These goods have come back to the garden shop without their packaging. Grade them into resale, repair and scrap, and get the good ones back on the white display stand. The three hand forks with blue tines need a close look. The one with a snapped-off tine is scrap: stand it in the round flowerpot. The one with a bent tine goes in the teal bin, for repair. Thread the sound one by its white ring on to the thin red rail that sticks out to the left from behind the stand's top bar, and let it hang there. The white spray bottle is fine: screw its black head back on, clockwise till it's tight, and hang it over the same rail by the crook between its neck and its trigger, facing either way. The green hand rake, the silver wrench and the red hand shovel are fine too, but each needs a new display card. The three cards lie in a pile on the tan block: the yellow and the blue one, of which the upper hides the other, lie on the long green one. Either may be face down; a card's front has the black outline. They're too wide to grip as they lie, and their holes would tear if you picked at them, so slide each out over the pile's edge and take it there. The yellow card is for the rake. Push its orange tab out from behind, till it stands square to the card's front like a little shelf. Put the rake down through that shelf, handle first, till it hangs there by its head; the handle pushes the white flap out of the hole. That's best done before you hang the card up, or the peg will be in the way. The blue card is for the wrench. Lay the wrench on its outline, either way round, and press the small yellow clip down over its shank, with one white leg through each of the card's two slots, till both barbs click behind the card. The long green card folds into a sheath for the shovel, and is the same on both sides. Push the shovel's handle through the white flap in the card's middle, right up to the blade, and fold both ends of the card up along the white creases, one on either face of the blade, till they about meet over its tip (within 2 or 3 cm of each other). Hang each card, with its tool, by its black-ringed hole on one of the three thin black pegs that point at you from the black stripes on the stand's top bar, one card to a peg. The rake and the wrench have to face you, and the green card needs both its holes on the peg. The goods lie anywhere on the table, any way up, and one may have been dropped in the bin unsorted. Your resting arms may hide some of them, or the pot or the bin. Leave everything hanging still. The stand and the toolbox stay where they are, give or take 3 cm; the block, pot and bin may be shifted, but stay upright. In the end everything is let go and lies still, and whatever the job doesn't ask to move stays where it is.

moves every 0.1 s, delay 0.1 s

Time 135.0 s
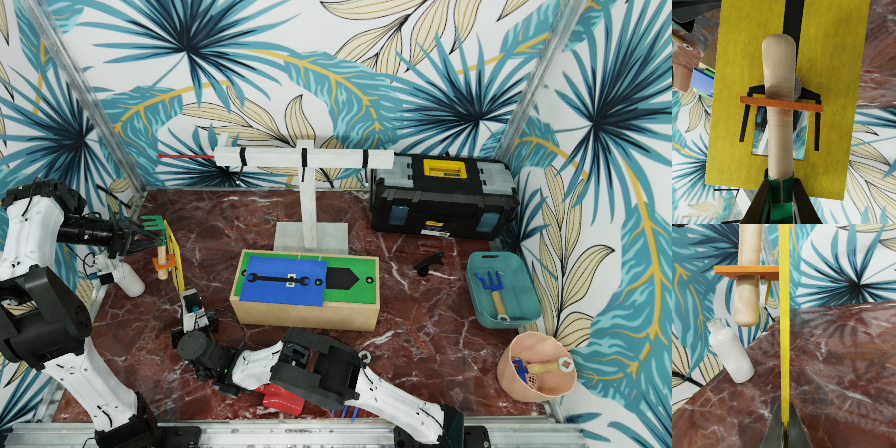C552 R413699345449506586584526548003 L411668369573561532443529577017

R500504499 L496513499508499502490
R499504499 L496514499510500503490
R499504499 L496513500511500503490
R499503499 L496513501512500503490
R499502499 L496511502512500503490
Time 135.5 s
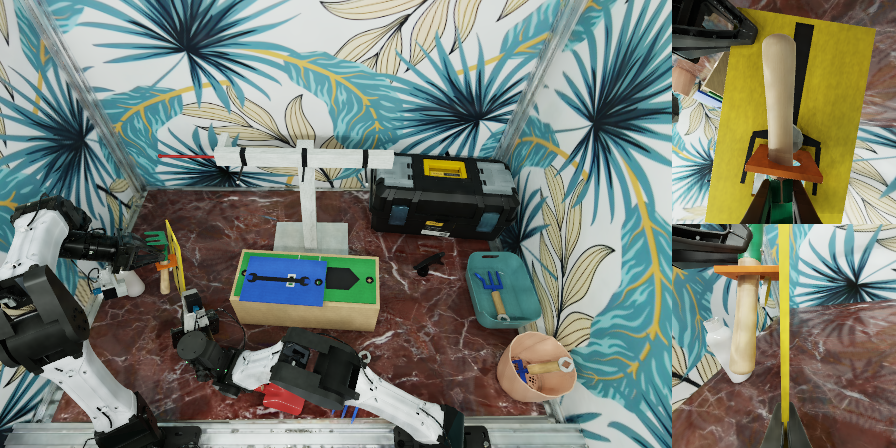C552 R414700345449507586584525547003 L411677365573561530443532575017

R499501499 L496508504512500503490
R499497499 L497506504510500503490
R499495500500500503497 L498505504509500503490
R499493500501500504497 L498505503508499502490
R499491500501500504497 L498505502507499502490
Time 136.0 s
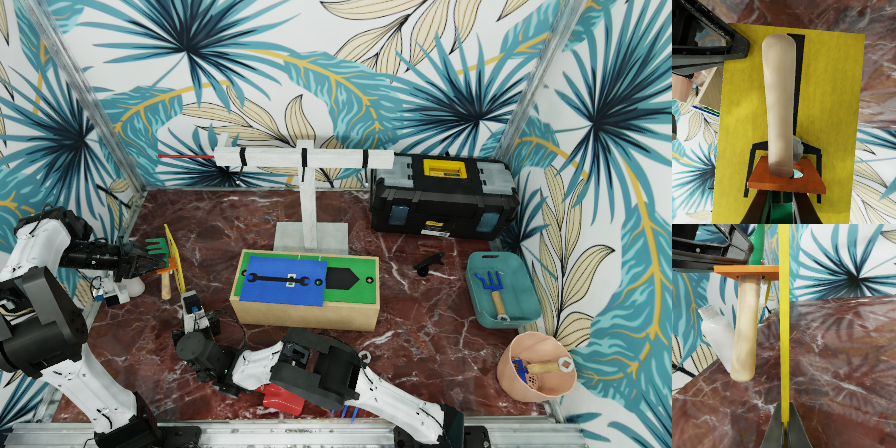C552 R414702345449511585585522548003 L410682364573561532442528577017

R499490500501500505497 L498507502506500502490
R499490500501501505497 L498509501505500502490
R499490501501501505497 L498509501505500502490
R499489501501501505497 L498508501504500503490
R499488502501501505497 L499506501504500503490
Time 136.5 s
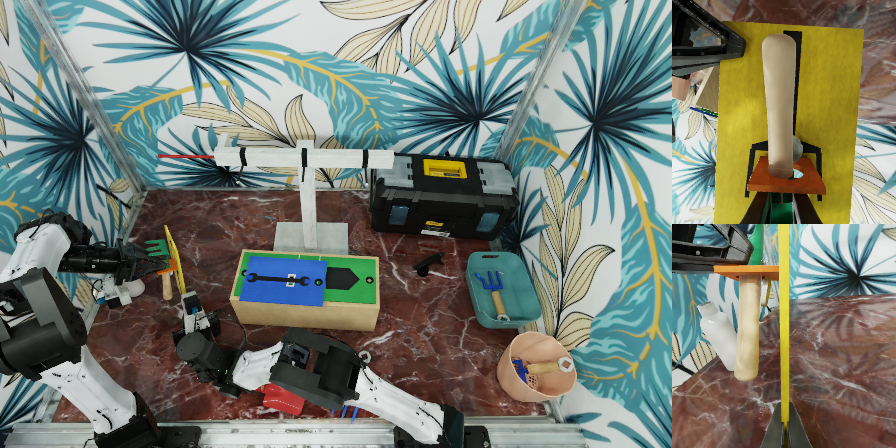C552 R414703345449511585585521548003 L410683364573558535442527577017

R499488501501501505497 L499506501504500503490
R499488501501501505497 L499506501503500503490
R499489501501501505497 L499506501503500503490
R499489502501501504497 L498506501502500503490
R499489502501501504497 L498506501
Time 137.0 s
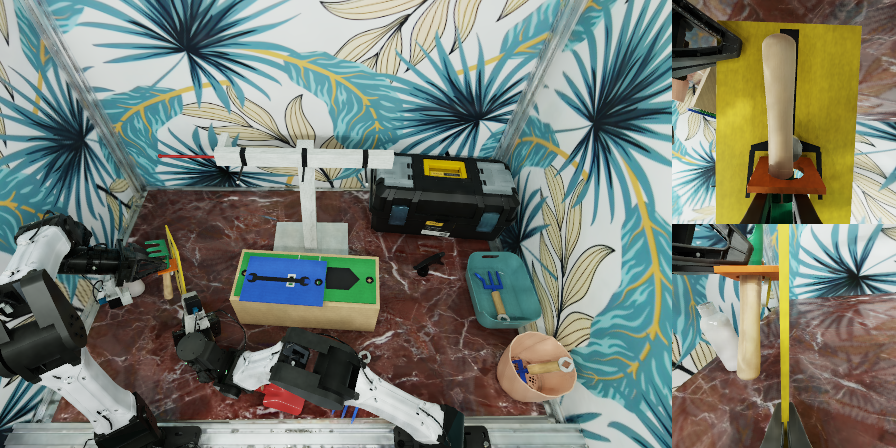C552 R414703345449511585585522548003 L410683364573558536442524578017

R499489501501501504497 L498505501
R499488501501500504497 L498504501
R499488501501500504497 L498504501
R499488502501501504497 L498503501
R499489501501500504497 L498503501
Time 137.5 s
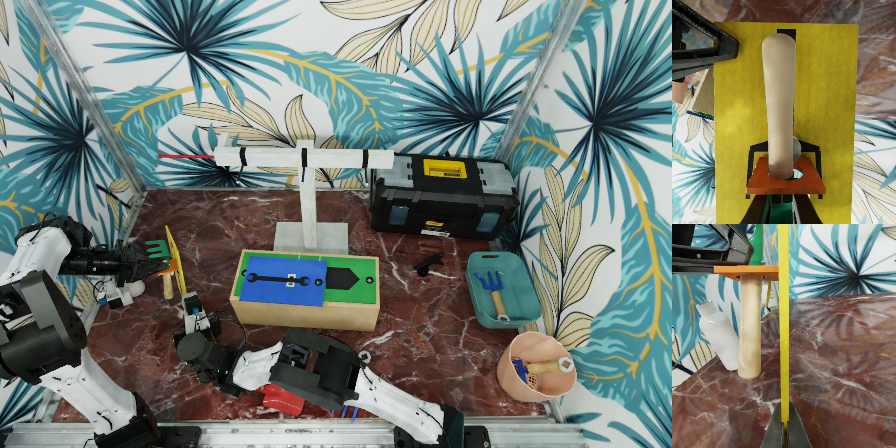C552 R414704345449511585585522548003 L410683364573558537442523578017

R499489501501500504497 L499503500
R499489501501500504497 L499503500
R499489500501500504497 L499503500
R499489500501500504497 L499503499
R499490500501500504497 L499502499
